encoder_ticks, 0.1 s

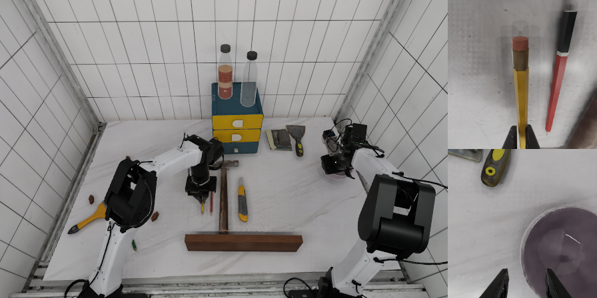R joints -16 101 72 -31 -5 -26, 422 -411 90, 49 -5 -87, 15 -98 14, 36. L joints -35 131 108 -76 7 -33, 319 53 31, -20 -1 -98, -5 -100 2, 6. Camera -93 -14 805, 64 -1 -77, -2 -100 0
1864,3199,2868,1693,1986,1757,36,1650,3540,3276,1188,2123,1676,6

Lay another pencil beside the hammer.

1864,3199,2868,1693,1986,1757,36,1649,3576,3247,1231,2129,1659,0
